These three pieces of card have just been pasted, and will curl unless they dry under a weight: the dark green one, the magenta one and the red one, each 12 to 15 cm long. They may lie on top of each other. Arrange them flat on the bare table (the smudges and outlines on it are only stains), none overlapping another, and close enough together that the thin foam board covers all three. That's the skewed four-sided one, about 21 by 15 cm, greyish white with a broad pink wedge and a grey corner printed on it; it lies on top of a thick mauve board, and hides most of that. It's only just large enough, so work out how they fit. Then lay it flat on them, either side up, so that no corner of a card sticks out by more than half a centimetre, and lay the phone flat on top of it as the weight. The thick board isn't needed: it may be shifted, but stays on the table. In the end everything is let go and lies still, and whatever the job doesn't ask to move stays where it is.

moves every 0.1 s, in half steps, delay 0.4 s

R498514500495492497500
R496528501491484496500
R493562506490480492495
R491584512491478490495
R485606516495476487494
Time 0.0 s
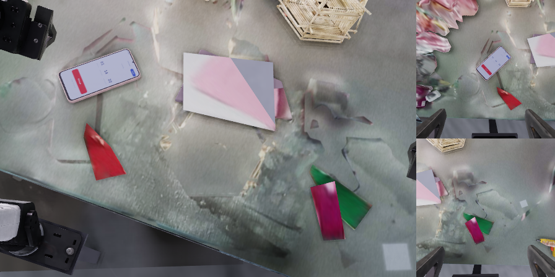C571 R601642295516588545595499470094 L444642342516588544595498468094

R484606518500476484500
R485612516502478481494
R485616516502478481500
R486620518502478483500
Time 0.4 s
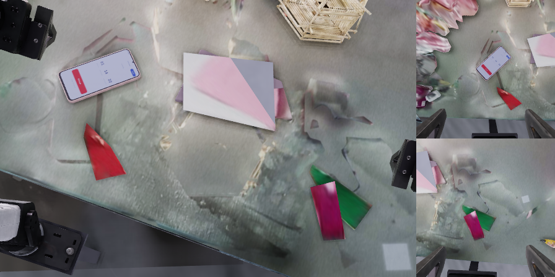C571 R599655294510592537597498478090 L444642342516588544595498468094

R486620520502478483500
R488610519500478484500
R490604517498478484500
R492584510491478488500
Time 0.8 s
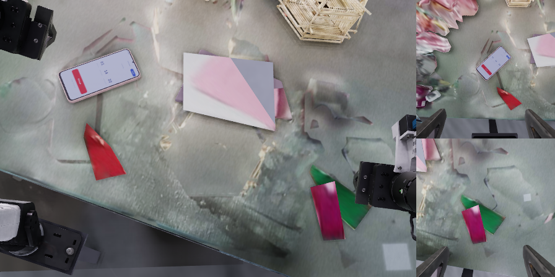C571 R593679293507595531599496490084 L444642342516588544595498468094

R493568497486478491500
R497540497488482493500
R499524494488486494500
R499514494491490496500
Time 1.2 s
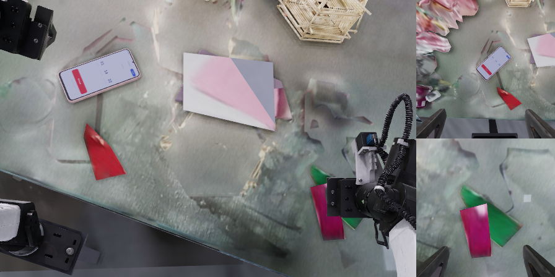C571 R588699292506596526600493502084 L444642342516588544595498468094

R501510494493494496500
R501504496495496495500
R503504495497496495500
R503504495497496495500
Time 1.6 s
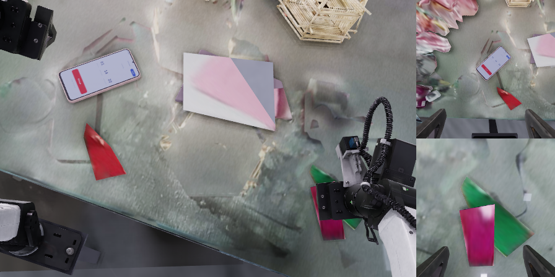C571 R587706292505598521599492509084 L444642342516588544595498468094

R503504495497496497500
R501502496
R501502496
R499502496
R499502496
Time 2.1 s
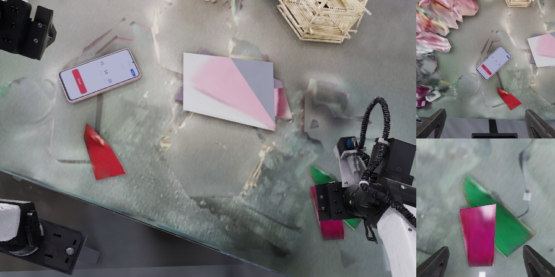C571 R587706291506598520599492511084 L444642342516588544595498468094

R499502496
R499502496
R499502496
R496518493490502502500
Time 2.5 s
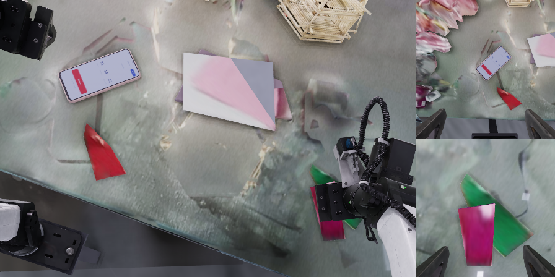C571 R587706291507598519599491512084 L444642342516588544595498468094

R495532487485502506500
R494542483481502506500
R494540483481502506500
R494534485483502506500
R495530489485502506500
R496522491488502503500
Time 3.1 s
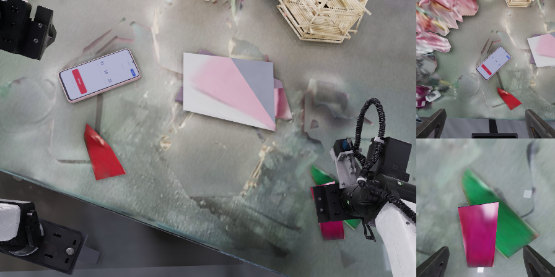C571 R587710290505599514599493513084 L444642342516588544595498468094

R499516494492502502500
R499510496494502501500
R499510496494502501500
R499510496494502501500
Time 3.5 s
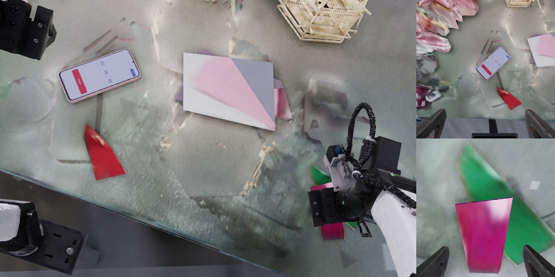C571 R586716287502600504599497514084 L444642342516588544595498468094

R499510496494502501500
R499508496
R499508496
R499508496497504503493
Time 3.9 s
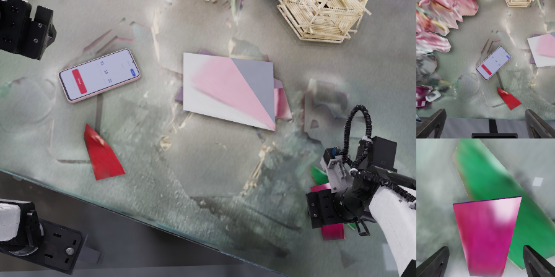C571 R586718286501600500599499514084 L444642342516588544595498468094

R499508496497504503493
R497508497497504503486
R497508495495502503486
R497508495495502503486
R495506495497502505486
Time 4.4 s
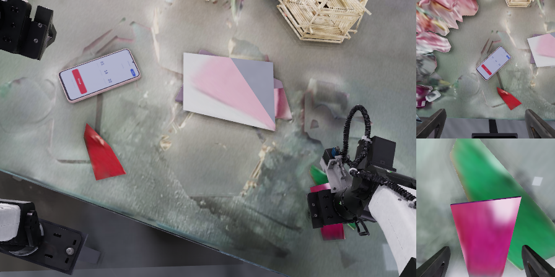C571 R586718286502600500599498514080 L444642342516588544595498468094

R497506497497502505486
R495506497497502505486
R494492491495502505486
R492478485491502506486
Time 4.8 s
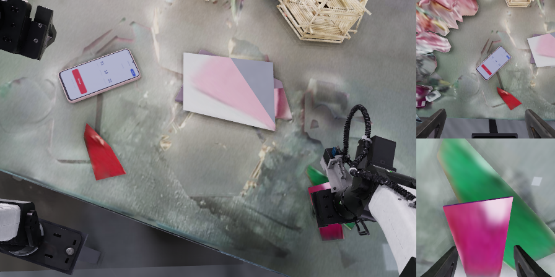C571 R586718286503600500599498514060 L444642342516588544595498468094

R486456483491504506493
R478436483489504507493
R475430498497506503493
R470428511504506501490
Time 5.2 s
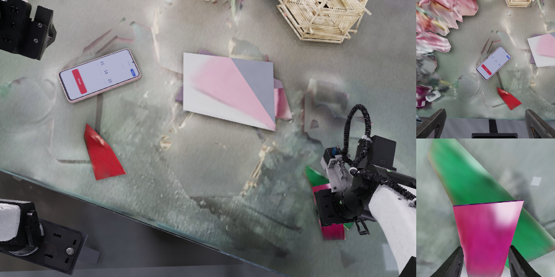C571 R586718286503600500599497514050 L444642342516588544595498468094

R478442513508504500490
R491456512508504500490
R496464509508504500490
R498466509506504501490
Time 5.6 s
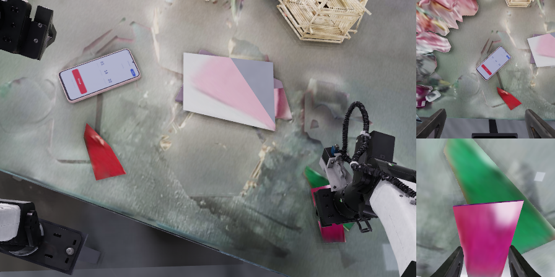C571 R584714285502600495599499515050 L444642342516588544595498468094

R498466509506504501490
R498466509506504501490
R498466509506504501490
R497466507506504501490
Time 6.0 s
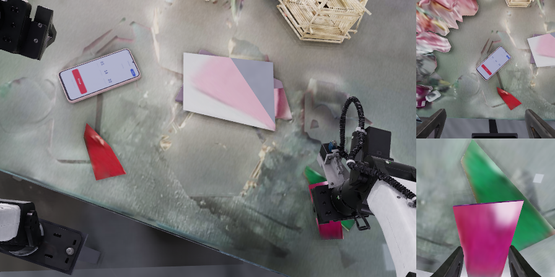C571 R582712286502600496599499515050 L444642342516588544595498468094

R497472507506502501490
R496482501
R496494499
R496500499
hold
R499500502
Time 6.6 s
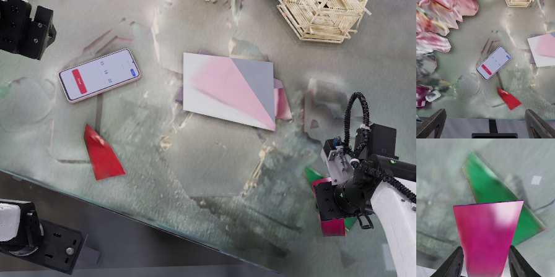C571 R583708287503600499599497513050 L444642342516588544595498468094

hold
hold
hold
R493500504502510501490
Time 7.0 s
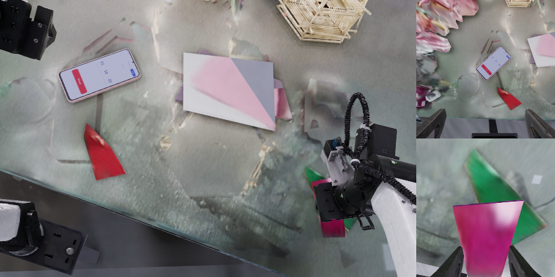C571 R582708287502600498599498513050 L444642342516588544595498468094

R487500505500522502490
R457502510500540502490
R432502516500556500490
R396504520500564502490
R374506525500570502490
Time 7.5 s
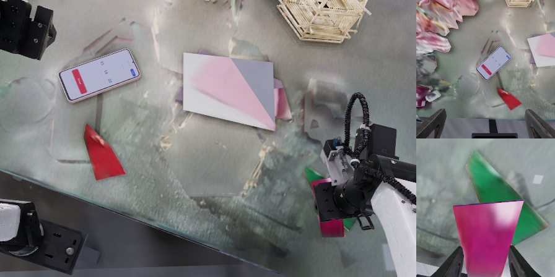C571 R582708287501600499599499511050 L444642342516588544595498468094

R363510528499568502490
R361516528496568501490
R363518528494566499490
R363518528496564499490
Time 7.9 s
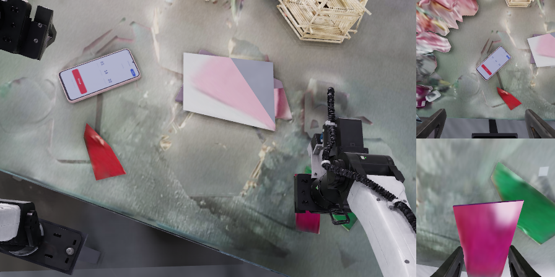C571 R568707290501600500600499493050 L444642342516588544595498468094

R365518527496562499490
R366518523493560497490
R369520520493560496490
R373522517490558494490
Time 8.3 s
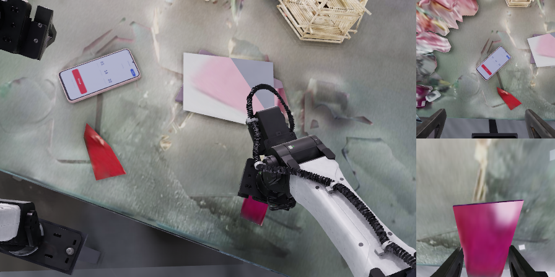C571 R543707294499600500595501470050 L444642342516588544595498468094

R384526512490556492490
R394528510490554490490
R416546511492550492490
R435562513495546495490
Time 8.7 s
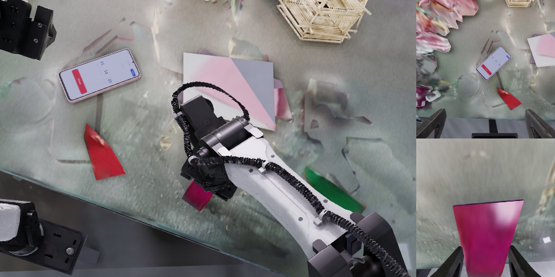C571 R518707299496600500586504449050 L444642342516588544595498468094

R473572506494528493490
R493574506497510495490
R501556506499502496490
R505544503499500494490
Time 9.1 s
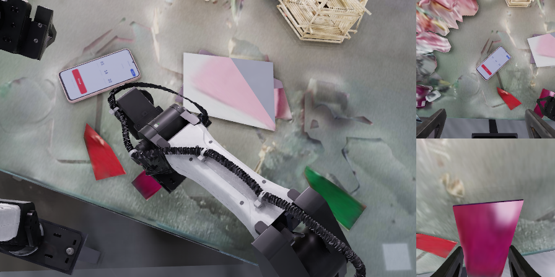C571 R497708303494600501573505432050 L444642342516588544595498468094

R512542497496500493490
R512542497496500493490
R512542497496500493490
R512542497496500493490
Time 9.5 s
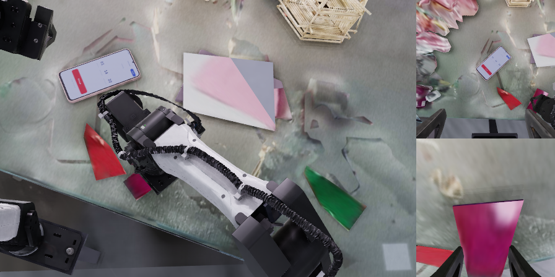C571 R494713303494600500568503427050 L444642342516588544595498468094

R512542497496500493490
R512542497496500493490
R512538497496500493490
R512528497497500495490
R508512500
R505502503
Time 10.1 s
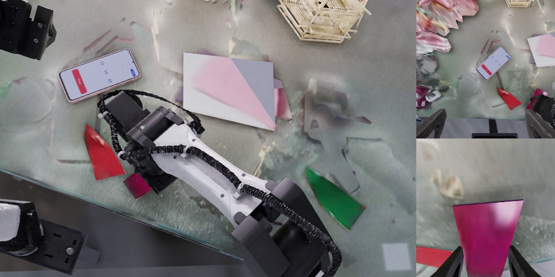C571 R494714303495600499568503427050 L444642342516588544595498468094

R503498503
hold
hold
R502498501501498498516
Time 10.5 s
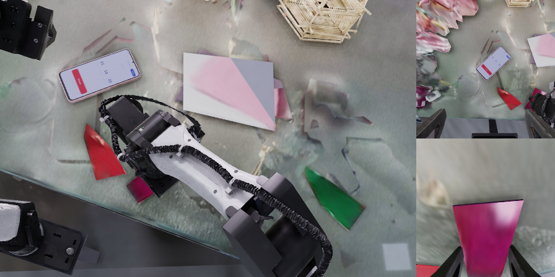C571 R495718302497600497568500427050 L444642342516588544595498468094

R502498500501498498516
R502498501501498498512
R502498501
R511476495499494494500 L501508498497490497500
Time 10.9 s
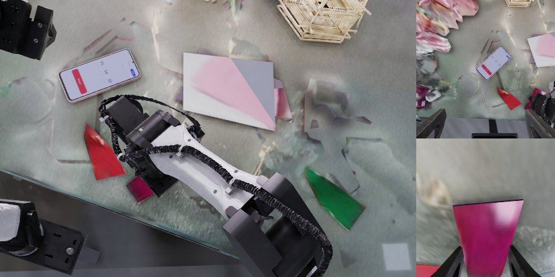C571 R495718303497600497568500427052 L444642342516588544595498468094

R516452488496488493500 L503516495492478494500
R533434490498462490506 L514544491489464488495
R545418498503436493506 L526566488490456484495
R565424506509422496507 L540596478492450481494
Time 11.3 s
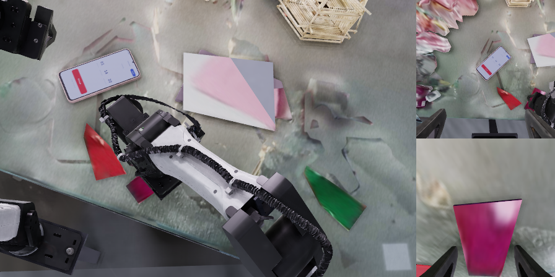C571 R495718303497600497568500427064 L444642342516589544595498468094

R584430516515420501505 L548606477497446480500
R623450508514420497507 L555616473497446480496
R642468508514420497505 L558620474497446478500
R650474508514418497507 L558622476495446479495
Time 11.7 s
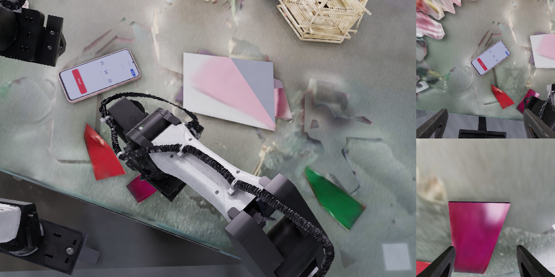C571 R499715301502600496581495441070 L447652339515592537598492482089

R650472510516416498505 L560624476495448477500
R647472513516414498507 L562620475495448477500
R647474513516412498505 L564618475495448477500
R645476514516412498507 L552596478491452479500
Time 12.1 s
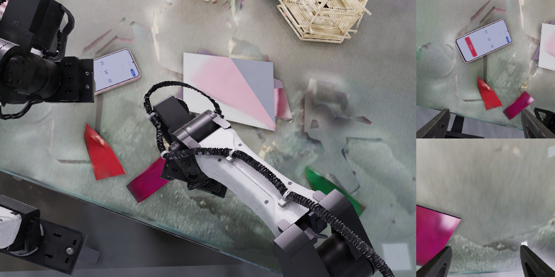C571 R520711300507600497596493473078 L456675330514594531599485503084

R646480511516410496505 L540582478488456482500
R646480511518408496500 L519552485488468491500
R645480514517408494500 L507532484489482496500
R635480514517410494500 L503518487489488498500
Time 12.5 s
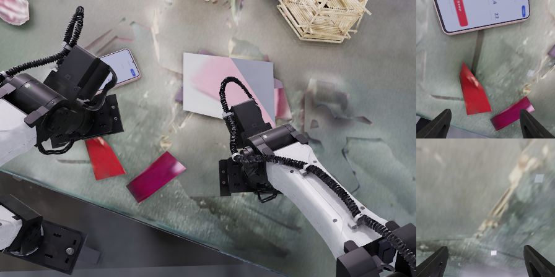C571 R546710298508600501599492508087 L465698321515596524595479523081

R624482514518410496500 L501516485489492498500
R588482515518426498500 L501516485490494500500
R557484516516442500500 L499512488492496500500
R521482518517462502500 L499510488494498499500
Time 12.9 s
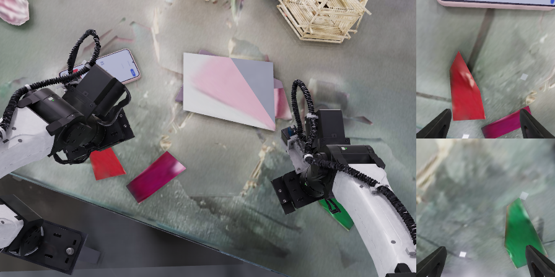C571 R576710296509599505588489545090 L467706318515596522589478539081

R503482520517478504500 L499510488
R498482517515484505500 L499510488
R498480517515486505500 L498508490
R498480519517484504500 L498506492
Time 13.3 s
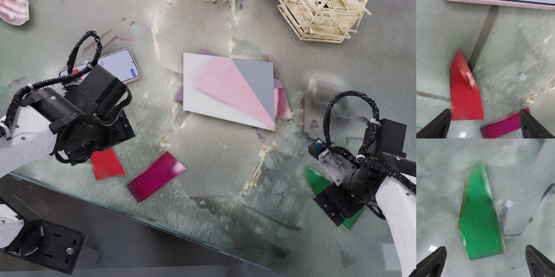C571 R590710294510599508574487566090 L468707318515597520589478541081

R498480519518484506500 L499504494
R498480519518486506500 L499502496
R498480519516488507500
R494480518516492507500
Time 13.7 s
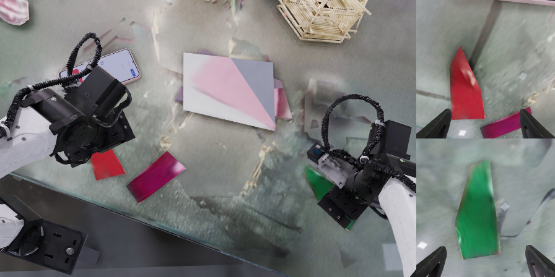C571 R591710294510599509568487573090 L468708317515597519588478542081

R492480518516494507500
R492480518516496507500
R492480518516498507500
R492480518516500507500
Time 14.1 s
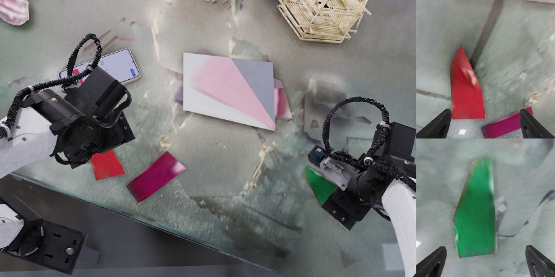C571 R592710294509599510564487576090 L468708317515597518588478542081

R493484516513500505500
R494492512509500504500
R497498505
hold
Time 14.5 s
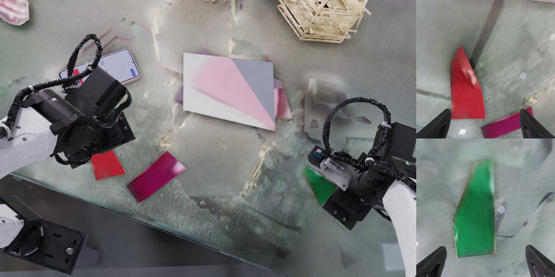C571 R591709294508599512563486577090 L468708317515597518588478542081

hold
hold
hold
L497514495495500505500
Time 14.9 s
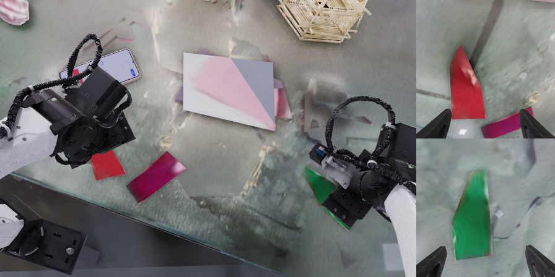C571 R591708296506598517563483576090 L468708317515597518588478542081

L491530490488502511500
L487540487483500514500
L484542485483500514500
L485536487484500512500
L487532487486500511500
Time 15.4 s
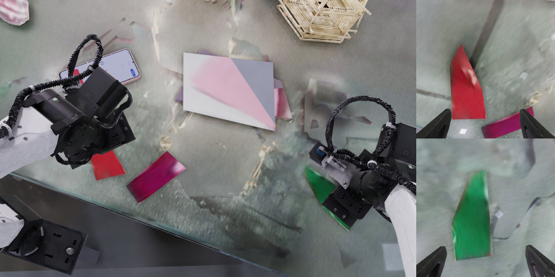C571 R590708296506598517563483576090 L468709316514598517589480542081

L487526489488500509500
L490520492492500508500
L490514494493500506500
L492514494495500505500
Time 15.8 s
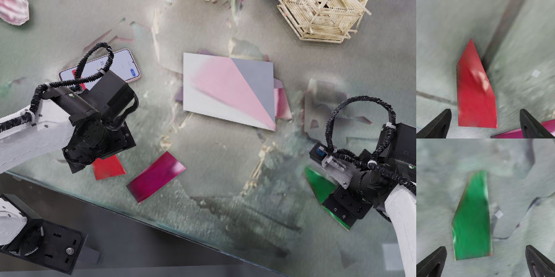C571 R590707296506598517563483576090 L466715313506600507590491543081

L492512494495500505500
L490516492493500506500
L490516492493500506500
L490516492493500506500
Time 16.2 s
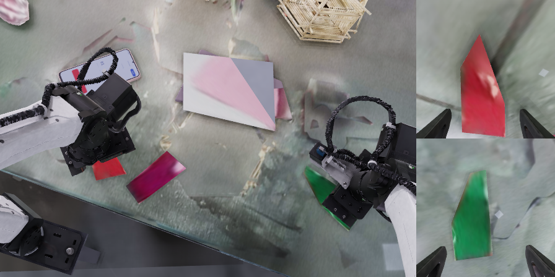C571 R590707296506598517563483576090 L464718312502600502590497543081

L490516492495500505493
L490516492495500505493
L492514492495500503486
L490514492495500503486
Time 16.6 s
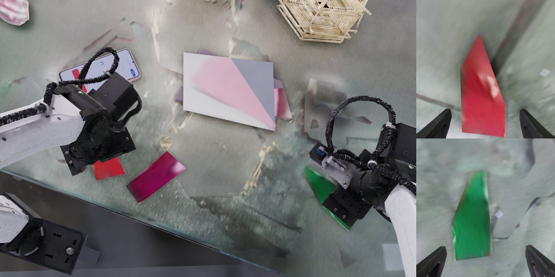C571 R590707296506598517563483576090 L464718312502600501590498543081

L490514492495500503486
L490514492495500503486
L490514490495500503486
L490514490495500503486
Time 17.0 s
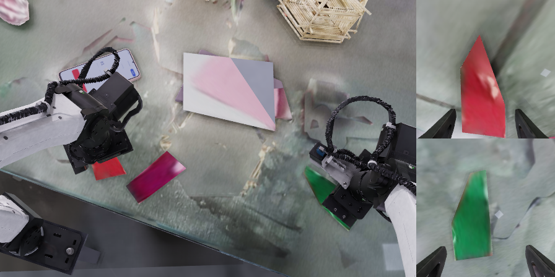C571 R590707296506598517563483576090 L464719312501600500590499543067

L489500486495500505486
L486486483493500506493
L491466486491498506493
L495446487491498506493
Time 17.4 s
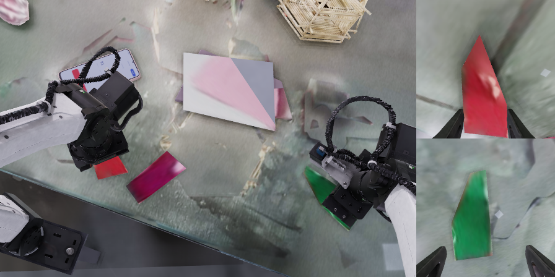C571 R590707296506598517563483576090 L465719312501600500590499543051

L510438500497498503490
L525440509503498497490
L520456508505498497490
L512468506505500497490
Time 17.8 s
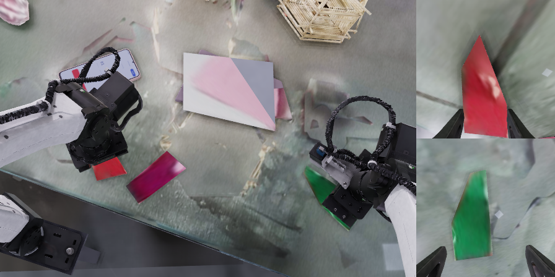C571 R590707296506598517563483576090 L464717311500600498590501543051

L502476501
L500476502
L500476502
L500476502
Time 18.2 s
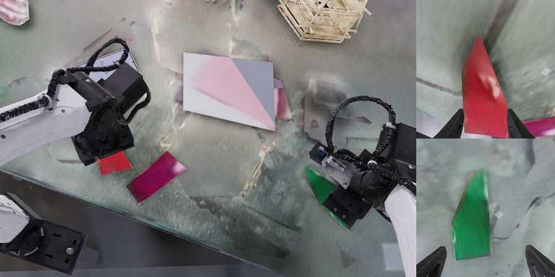C571 R590707296506598517563483576090 L468712313500600499590500543051

L500476502
L500476502
L500480502
L500488502
L498496499
hold
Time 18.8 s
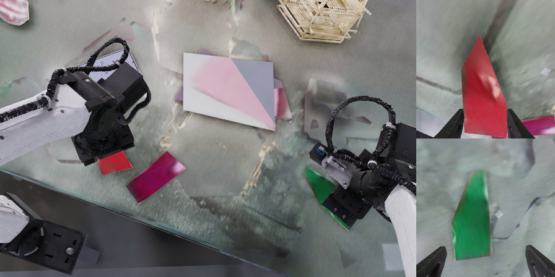C571 R590707296506598517563483576090 L468711313501600500590500543051

hold
hold
hold
R499516496492500502500 L518500506500484500490
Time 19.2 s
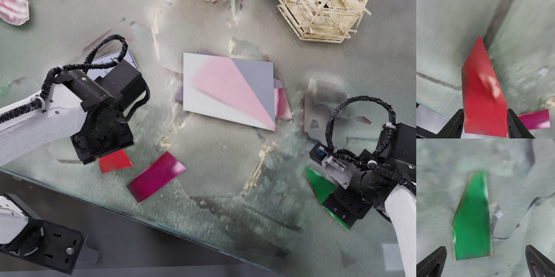C571 R590707296506598517563483576090 L468709313501600501590499543051

R498532492486500503500 L533500511500472500490
R497546486481500506500 L570502521500462500490
R494556483477500507500 L592510524496456501490
R494552483477500507500 L613516525495454503490
R494546485481500506500 L621516527495454503490
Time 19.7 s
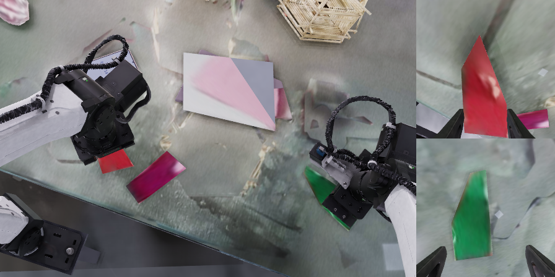C571 R590708296506598517563483576090 L469708313502600501589498546051

R495540487483500506500 L611516526495458503490
R496534491487500505500 L595518519495460503490
R496530493488500503500 L569538515495464503490
R498526492488500503500 L557556514496468501490
